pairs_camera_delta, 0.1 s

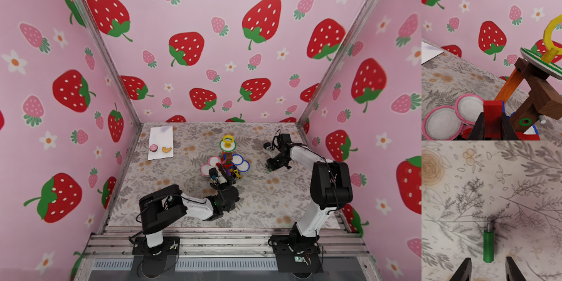R 343 144 963, -10 43 90, 90 -35 27, 37. L 41 126 797, -15 -76 64, 89 -39 -25, 17. Camera 886, -1 -63 -78

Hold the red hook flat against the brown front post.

R: position x=+0 y=+0 z=+0 rotation rx=+0.1 ry=+0.0 rz=+0.0 grip=-1 | L: position x=+4 y=-7 z=-10 rotation rx=+1.4 ry=+2.6 rz=-0.7 grip=-17
